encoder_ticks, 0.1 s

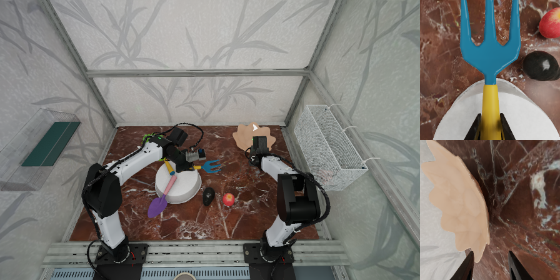R joints 3 97 58 -10 8 99, 439 -299 93, 66 -9 -75, -74 12 -66, 39. L joints -33 107 88 -51 20 46, 333 23 136, 8 -47 -88, -99 -14 -2, 20. Camera -126 -63 886, 64 0 -76, 0 -100 0
2083,3146,2707,1933,2140,3176,39,1676,3267,3054,1466,2280,2575,20

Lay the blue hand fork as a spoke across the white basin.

2081,3157,2710,1938,2138,3173,38,1676,3267,3055,1466,2280,2575,9
